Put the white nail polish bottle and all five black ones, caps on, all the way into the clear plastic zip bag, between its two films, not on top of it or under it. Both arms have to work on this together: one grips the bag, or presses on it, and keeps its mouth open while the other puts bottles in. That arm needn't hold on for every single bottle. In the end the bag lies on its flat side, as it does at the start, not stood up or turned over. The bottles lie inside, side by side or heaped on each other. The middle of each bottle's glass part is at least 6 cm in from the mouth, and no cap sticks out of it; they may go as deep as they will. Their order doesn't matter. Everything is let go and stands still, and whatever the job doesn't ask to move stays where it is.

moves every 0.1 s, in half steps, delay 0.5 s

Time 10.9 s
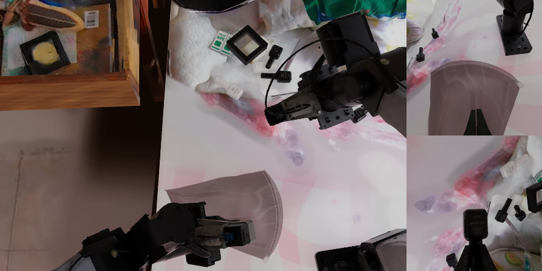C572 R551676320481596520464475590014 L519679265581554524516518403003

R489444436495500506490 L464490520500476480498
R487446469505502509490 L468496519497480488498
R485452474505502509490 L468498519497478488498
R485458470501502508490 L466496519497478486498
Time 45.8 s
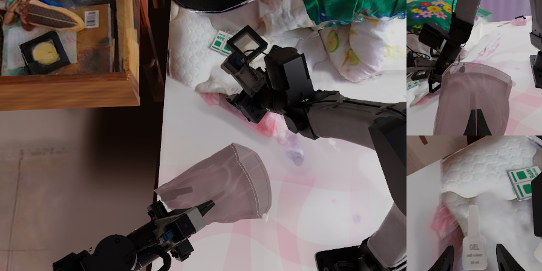C572 R520703339445571543560498580040 L508669273582517554552515416003

R501500490 L504492498
R503492488 L504492498
R510468483500496502490 L504492498
R514444479 L504492498
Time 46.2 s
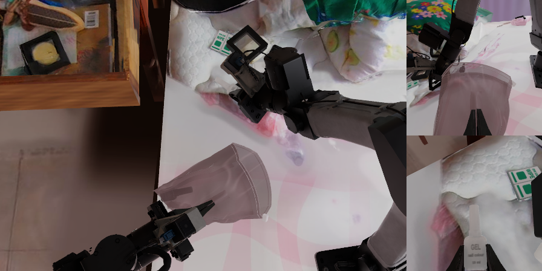C572 R520703339445571543560498580025 L508669273582517554552515416003

R529418469506490505490 L504492498
R538398460509484507490 L504492498
R559400440508474505490 L502492498
R571414421506466503490 L502492498
R572424409506458501490 L502492498
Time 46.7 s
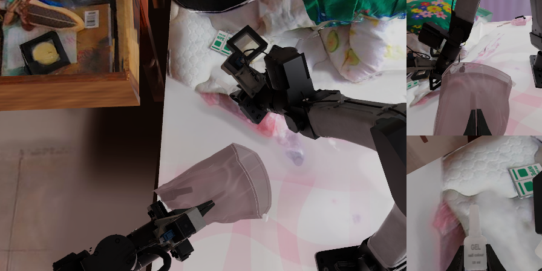C572 R521703338446573541560499580025 L508669272582517554552515416003

R566426404510452501490 L502492498
R558428404512446501490 L502492498
R552426407516444504490 L502492498
R536426421519442506490 L502492498
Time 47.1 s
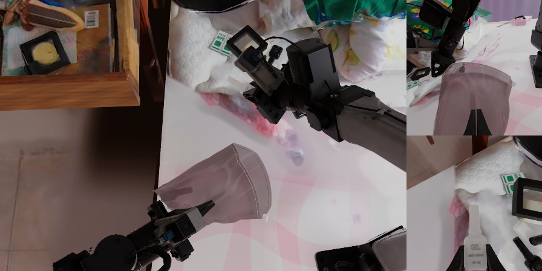C572 R528688332444573538556499583025 L508669272583517554552515416003

R524422440527444509490 L502492500
R513434457527452511490 L502492500
R508448461525454511490 L502492500
R504456462523458508490 L502492498
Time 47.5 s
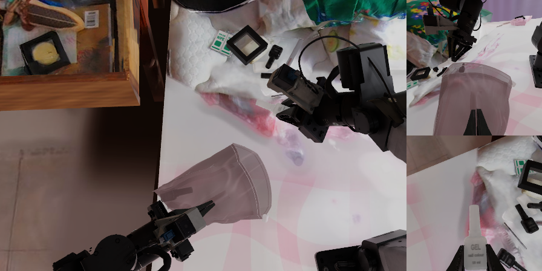C572 R542678315441578523540503591025 L508669272583517554552515416003

R504460464521462508490 L502492498
R501464474521470510490 L502492500
R498468480519474510490 L502492500
R496472479515476510490 L502492500
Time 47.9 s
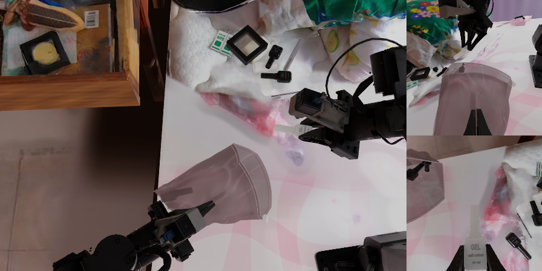C572 R548670304438578510519502598025 L508669272583517554552515416003

R494474481513480509490 L502492500
R494476483513482509490 L502492500
R496476481511484509490 L502492500
R494478481511484509490 L502492502
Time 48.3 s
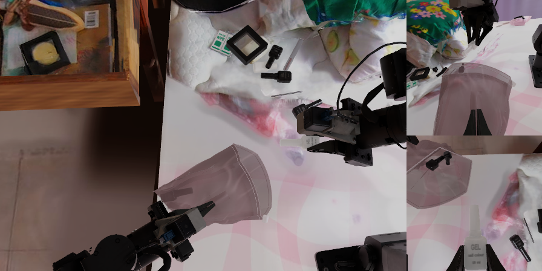C572 R550667298437578503502498600025 L508669272583517553551515416003

R492478483511484509490 L502492502
R491480489509488509490 L502492500
R493480493509492509490 L502492500
R492482495507494509490 L502492502
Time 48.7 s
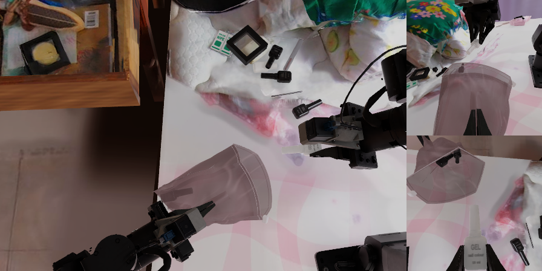C572 R550666295437578499493496600025 L508669272583517553551515415003

R492484495507496509490 L502492502
R492484497507496509490 L502492502
R492484495505498509490 L502492502
R492484495505498509490 L502492502
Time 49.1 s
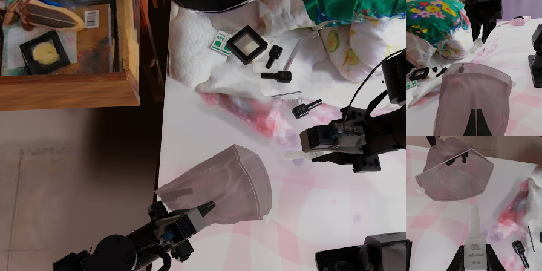C572 R551665294438578496487494599025 L508669272583517553551515415003

R492484495505498509490 L502492502
R492484495505498509490 L502492502
R492484495505498509490 L502492502
R492484495505498509490 L502492502
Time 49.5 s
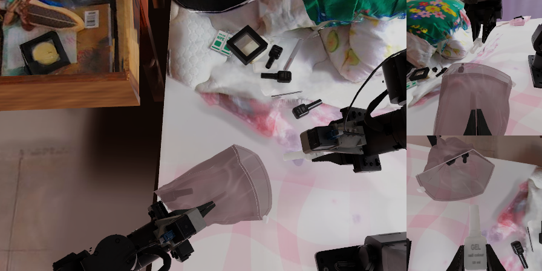C572 R551665294438578496486494599025 L508669272583517553551515415003

R494486495503498508490 L502494502
R496490498501498506490 L502494502
R496496498 L502494502
R498496500 L502494500
L502494500
L500494502
L500494502
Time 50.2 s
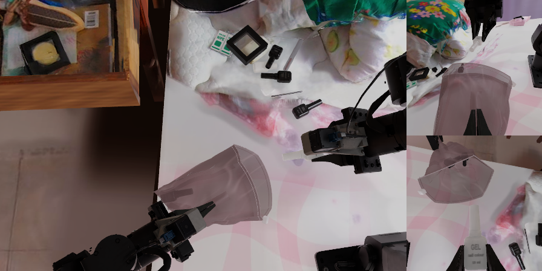C572 R550664293436577497485491598025 L508669272583517553551515415003

L500494502
L500494502
L500494502
L500494502
L500494502
L500494502
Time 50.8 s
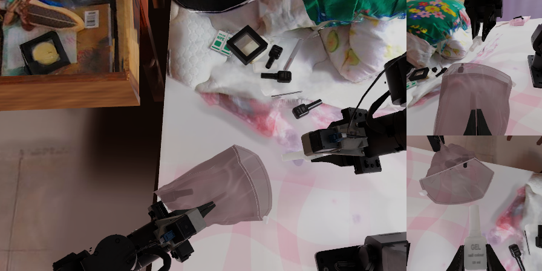C572 R550664293435576497485491598025 L508669272583517553551515415003

L500494502
R498504500500500502490 L500494502
R494508499498500504490 L500494504
R486518495495500506490 L500494504
R479528490491500507490 L500494502
R466540482487500509490 L502494502
R455546469481500508490 L500494502
R444542462481502506490 L500494502
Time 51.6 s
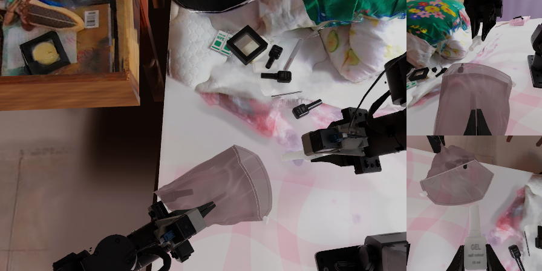C572 R549663293434575497485490598025 L508669272583517553551515415003

R438536459481504504490 L500494502
R438532457480506500490 L500494502
R442536458478508498490 L500494502
R450542461479510494490 L500494502
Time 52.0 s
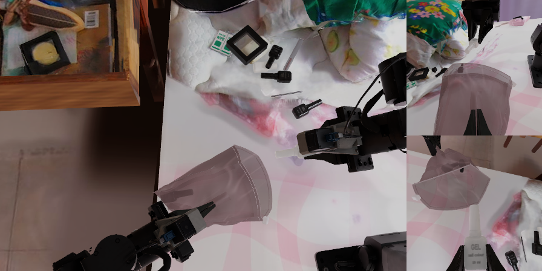C572 R546665294431573498484487598025 L508669272583517553551515415003

R457546465481512492490 L500494502
R467546468481512490490 L500496502
R473542471483510492490 L500496502
R482536476485508492490
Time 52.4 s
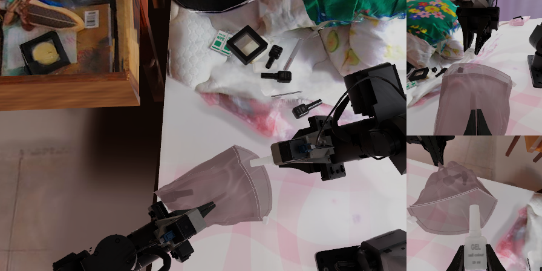C572 R535667291428569496481486597025 L508669272583517553551515415003

R488532477486506495490
R494530481488504495490
R498528482490502497490
R502526484490502497515
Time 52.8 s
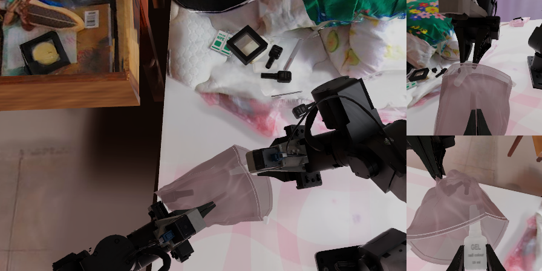C572 R527670288429570496483488598025 L508669272583516553551514415003

R502526484492502495515
R502526484492502495512
R502526484492502495500
R503526486492502495500
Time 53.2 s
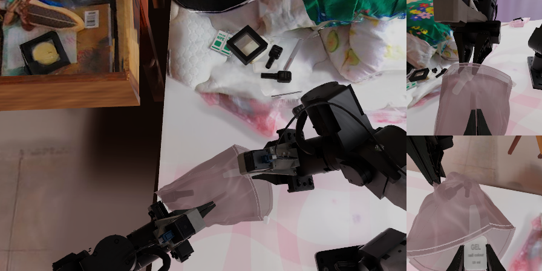C572 R524672287429570496485491598025 L508669272583516553551514415003

R506528485492500495500
R511524487492500495500
R519522490492500495500
R537514496494500495500
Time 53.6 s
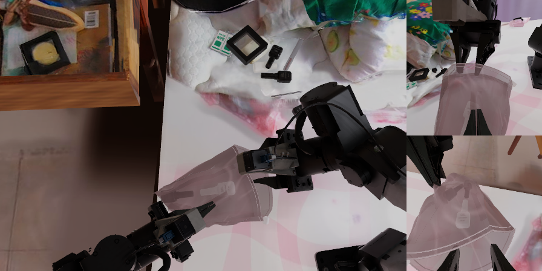C572 R524672287429570496485491598038 L508669272583516553551514415003

R550504505
R557492514502500498500
R556478522506498501500
R545476529510506503500
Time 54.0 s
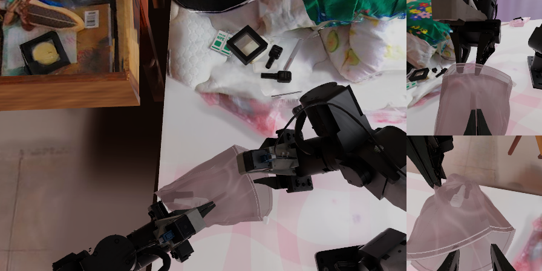C572 R524672286429570495485492599038 L508669272583516553551514415003

R535482532510512503500
R523494529504524498500
R513500530498534496500
R511506531495544493500
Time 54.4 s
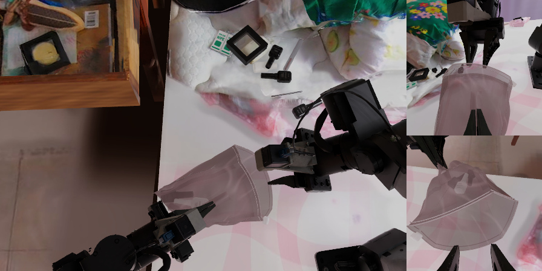C572 R533672287431572493489500599038 L508669272583516553551514415003

R513518530487554493500
R517530526481558490500
R518542520475560489500
R518546520475560489500
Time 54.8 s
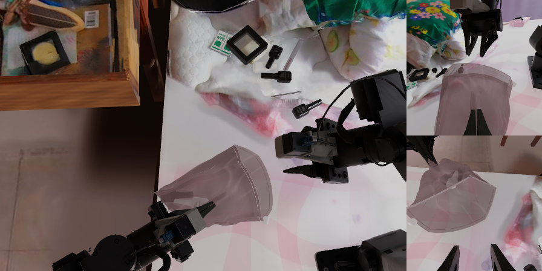C572 R539668292429571502497494600038 L508669272583516553551514415003

R518546522477562492500
R520544524479562492500
R522544524479564492500
R523544527479564492500
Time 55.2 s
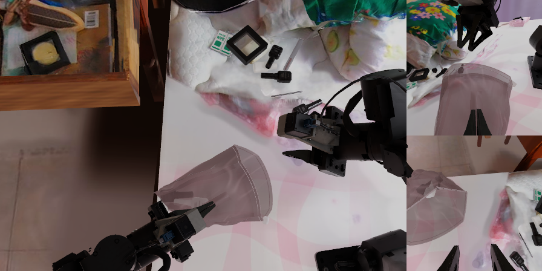C572 R539665299431570520520492598038 L508669272583516553551515415003

R525544527481564494500
R525544529483564494506
R525546527481564494506
R525548529481566494508
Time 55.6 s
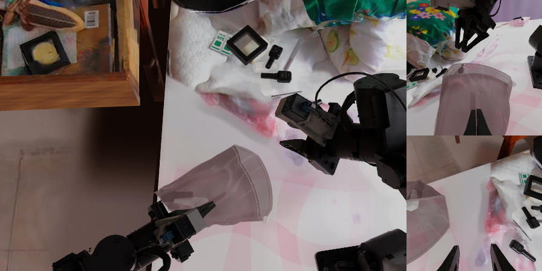C572 R539666303438572532544497590038 L508669272583516553551515415003

R527548531483566494506
R527540533486566495505
R527536535488566495500
R524530539490566497500
